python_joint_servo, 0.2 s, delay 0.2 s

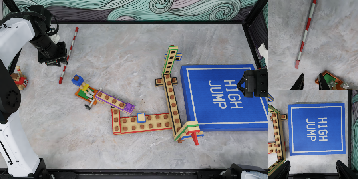R joints -6 68 77 -76 -2 -6, 244 -329 256, 42 0 -91, -1 -100 0, 82. L joints 2 122 102 -64 5 -11, 438 301 89, 11 -10 -99, 21 -97 12, 27. Camera -3 7 717, 45 0 -89, 0 -100 0
right.servo_j([-0.109, 1.181, 1.342, -1.322, -0.038, -0.107])
right.gripper.move(0.082)
left.servo_j([0.043, 2.132, 1.782, -1.121, 0.088, -0.196])
left.gripper.move(0.027)

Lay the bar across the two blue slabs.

left.servo_j([0.056, 2.182, 1.745, -0.933, 0.030, 0.045])
